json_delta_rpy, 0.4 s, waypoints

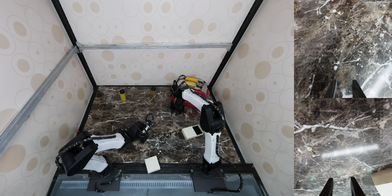R 362 -150 87, -7 11 -99, -25 -96 -9, 28. L 227 58 58, 49 -50 -72, -73 -69 -2, 25. Camera -136 54 870, 64 0 -76, 0 -100 0

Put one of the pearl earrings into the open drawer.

{"right": {"position": {"x": 25.4, "y": 82.7, "z": -30.9}, "rotation": {"roll": -5.9, "pitch": -4.2, "yaw": 25.2}}, "left": {"position": {"x": 20.2, "y": 33.7, "z": 36.9}, "rotation": {"roll": -5.0, "pitch": -4.0, "yaw": 6.8}}}
